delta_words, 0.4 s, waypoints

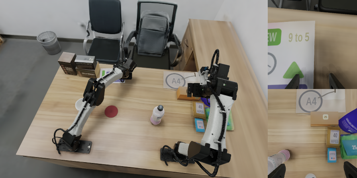R 347 636 396, 4 88 48, 100 -1 -7, 94. L -44 918 711, -2 85 53, 100 1 3, 47. Camera 942, 2 84 54, 100 -3 0

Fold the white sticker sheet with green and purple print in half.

L left 3 down 6 tipnear 1 cw 1 close 1
